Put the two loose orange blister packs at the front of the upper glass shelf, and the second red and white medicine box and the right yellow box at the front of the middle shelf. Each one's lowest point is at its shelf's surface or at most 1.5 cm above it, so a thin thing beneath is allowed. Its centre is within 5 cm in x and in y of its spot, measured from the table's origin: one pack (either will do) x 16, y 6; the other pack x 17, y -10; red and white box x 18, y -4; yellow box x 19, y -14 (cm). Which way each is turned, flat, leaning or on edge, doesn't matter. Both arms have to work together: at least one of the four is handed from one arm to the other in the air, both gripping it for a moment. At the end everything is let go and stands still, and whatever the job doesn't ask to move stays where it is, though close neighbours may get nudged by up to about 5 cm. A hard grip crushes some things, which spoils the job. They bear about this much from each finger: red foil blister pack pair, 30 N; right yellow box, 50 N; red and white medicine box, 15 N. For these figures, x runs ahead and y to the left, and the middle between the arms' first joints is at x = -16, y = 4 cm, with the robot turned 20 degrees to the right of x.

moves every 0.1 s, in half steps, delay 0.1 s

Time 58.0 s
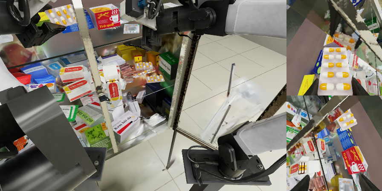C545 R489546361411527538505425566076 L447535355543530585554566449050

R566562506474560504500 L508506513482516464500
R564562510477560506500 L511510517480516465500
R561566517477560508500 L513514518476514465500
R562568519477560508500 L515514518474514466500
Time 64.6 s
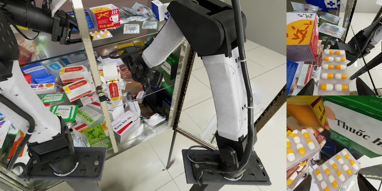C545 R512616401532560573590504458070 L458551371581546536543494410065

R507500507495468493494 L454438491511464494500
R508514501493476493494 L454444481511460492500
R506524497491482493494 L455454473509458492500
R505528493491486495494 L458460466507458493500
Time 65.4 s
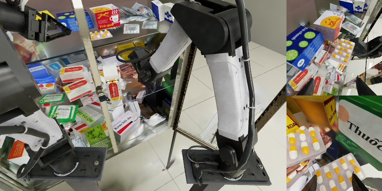C545 R512617404522559578596501473051 L443543360555547569579498438065

R491512495496472501494 L492474491507490495500
R494514489494462499494 L498480500507498495500
R495512483491454497500 L498480502507498495500
R496512476489448496500 L498480502508498497500
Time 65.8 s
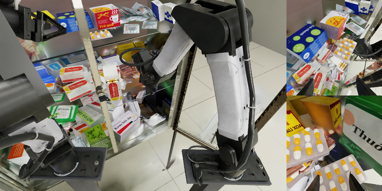C545 R512617404512556582599502483043 L442542359553547571581497442065

R494512475489444494500 L500480502510500496500
R494514473489442494500 L500480502510500496500
R493514471491440493500 L502480502510502498500
R495514470491444493500 L504482501508502499500
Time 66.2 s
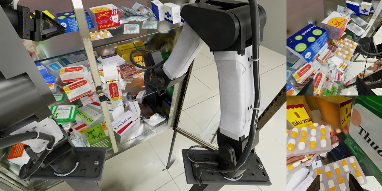C545 R513617403495556583600502505043 L442541359553545572582495443065

R497516470491446493500 L504486501506502501500
R499516470491454493500 L502490500
R501518469491462493500 L500492500
R503522467489472494500 L500494500
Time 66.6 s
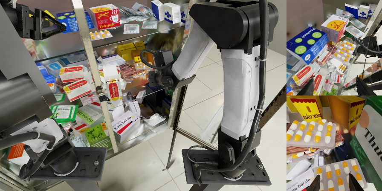C545 R514617402482557580598500522043 L443540359553543572582496442065

R505526465487478494500 L498494500
R501510469487484494500 L498494500
R500496476489486494500
R496470488493490497500
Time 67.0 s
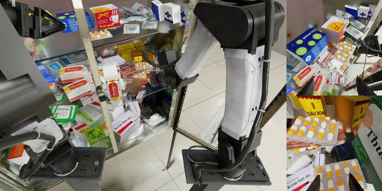C545 R515617400479560577596499527043 L442539359553543573582497442065

R494452501500492502500
R491452508505492503500
R490446512509502507500
R488438514511510508500
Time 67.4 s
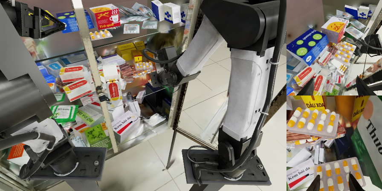C545 R516617398481565574596498527043 L442539359553543573582498442065

R490442514511524508500
R492448513511534508500
R495462509509542507500
R501472508509548505500
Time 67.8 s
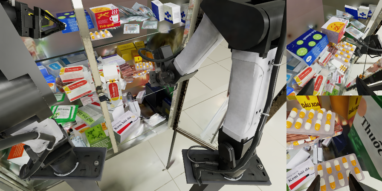C545 R516616396492567574599496514043 L442539359553543573582498442065

R501472508511552506500
R501476508511556506500
R501480508509556507535
R500476510511556506535
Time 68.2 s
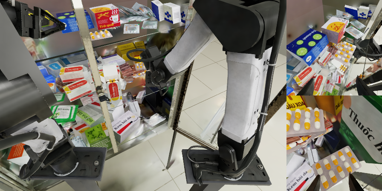C545 R516617394512568573599493490061 L442539359553543573582498442065

R498474512515554508516
R496476511516550510500
R494478513518546509500
R490478516518544509500
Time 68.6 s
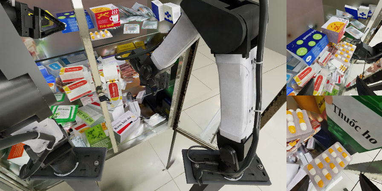C545 R516616394529567569595491469077 L442539359553543573582497442065

R486480516516540510500
R484480517516538512500
R484482517516538512500
R484482517518536511500
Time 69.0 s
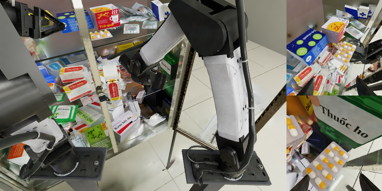C545 R516616394543565563587490452077 L442539359553543573582497442065

R484482517518526511500
R486482516516516512500
R490484514511508508500
R492486511509504505500
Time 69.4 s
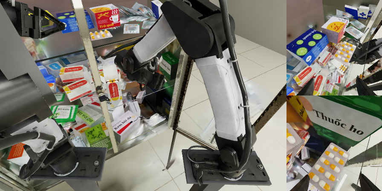C545 R515616395548564560580495441077 L442539359553543573582497442065

R493488509507502503500
R493488509507502503500
R493490507
R495492505
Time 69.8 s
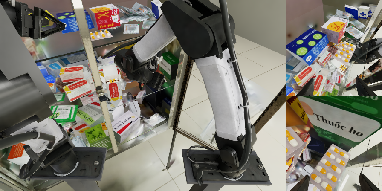C545 R515614396548563561579497439077 L442539359553543573582497442065

R496496503
hold
hold
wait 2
R505506505498506500512
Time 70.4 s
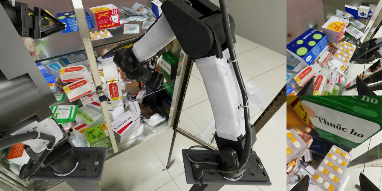C545 R514614396548563561579498439077 L442539359553543573582497442065

R511514508498512500512
R516524514498516502506
R521530515498518502500
R523524515498516502500
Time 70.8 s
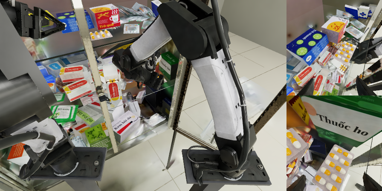C545 R514616397550563559577498437089 L442539359553543573582497442065

R521520515498514502500
R516512510498510502500
R513508504498508502500
R512506502498506500495
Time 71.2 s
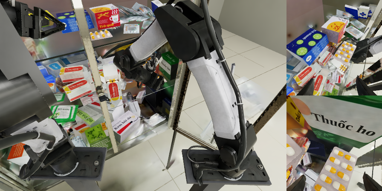C545 R515618399553563556574499432089 L442539359553543573582497442065

R512506502498504500495
R512508500498504500494
R514508498496502499494
R514508498496502499494
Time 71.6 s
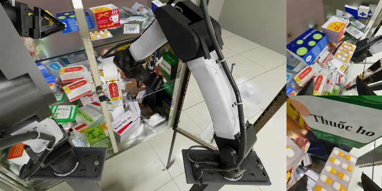C545 R515618400553563556573500432082 L442539359553543573582497442065

R510508498498502500494
R506506497498500500494
R503506493496500499494
R503506493496500499494
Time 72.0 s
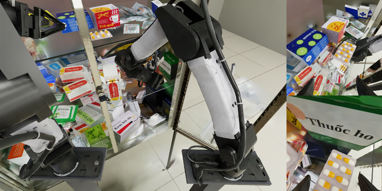C545 R516618400554564555572499431072 L442539359553543573582497442065

R499506496498500500494
R499506496498498500494
R499506496498498500494
R501506494498498498494
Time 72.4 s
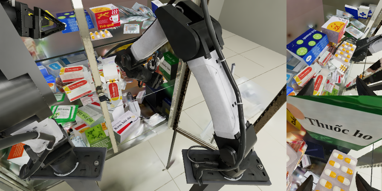C545 R516618400554563555572499430064 L442539359553543573582497442065

R501506494498498500494
R501506494496498501494
R501508494496498501494
R499508494496498501494
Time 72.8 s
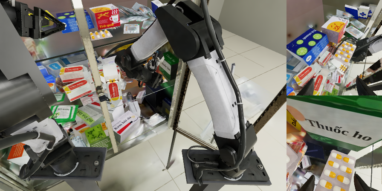C545 R517618400555562556572499430059 L442539359553543573582497442065

R499508494494498501494
R499508494494498501494
R499508494494498501507
R497508494
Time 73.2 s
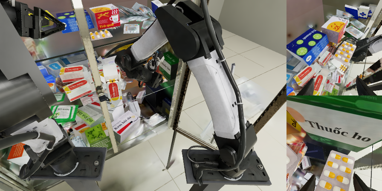C545 R517618400555562556572500430057 L442539359553543573582497442065

R496500488496496501500
R493492483498492500500
R493484479500490498500
R491480479500488498500
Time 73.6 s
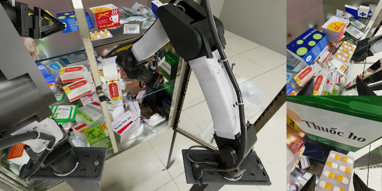C545 R518617398555562556573498431056 L442539359553543573582497442065

R486480488502490500507
R485482496502494500500
R486484502
R486482502505498503507
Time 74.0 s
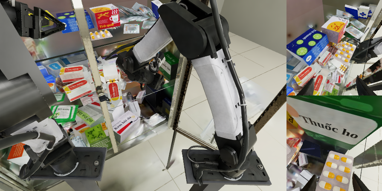C545 R518617397554562557575496434055 L442539359553543573582497442065

R485482504505498503500
R485482504505498503500
R486484504505498503500
R489484506505498503500
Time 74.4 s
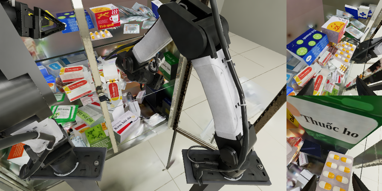C545 R517617396553562558575496434052 L442539359553543573582497442065

R493486505505500503507
R497486507
R497486507504500501507
R497486509
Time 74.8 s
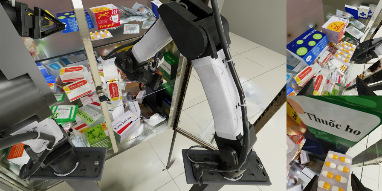C545 R516617396552563558576497435050 L442539359553543573582497442065

R499488506506502499507
R501488506
R499488508506502499507
R499488508506502499500
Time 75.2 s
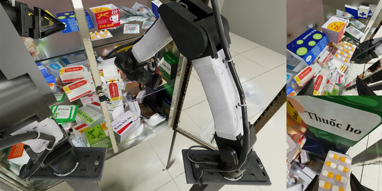C545 R516617396552563558576497435046 L442539359553543573582497442065

R499488508506502499507
R501488508
R503492506
R503494504
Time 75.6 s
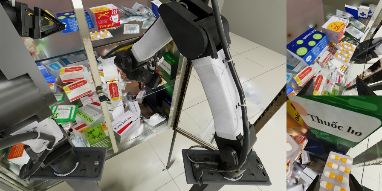C545 R516616396552563558576497435043 L442539359553543573582497442065

R502496502
hold
hold
hold
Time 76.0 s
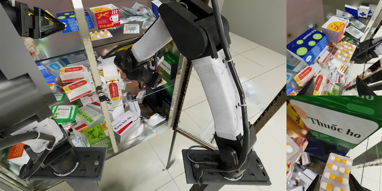C545 R516616397552562559576498435043 L442539359553543573582497442065

R500500500498500502540
R500500500498502502540
R500502498496502503518
R500504498497504505500
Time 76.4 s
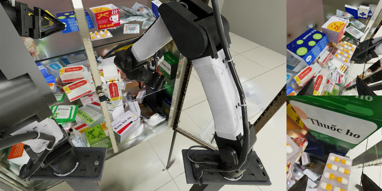C545 R516615397553562558575498434083 L442539359553543573582497442065

R500508498495504507500
R499510496495504507500
R497518496491504508500
R499526496489502508500
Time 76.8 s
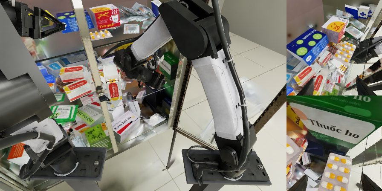C545 R516615396553563557574499433083 L442539359553543573582497442065

R498532498489502510500
R503538495487502508500
R506534497489502506500
R506532497490500504500
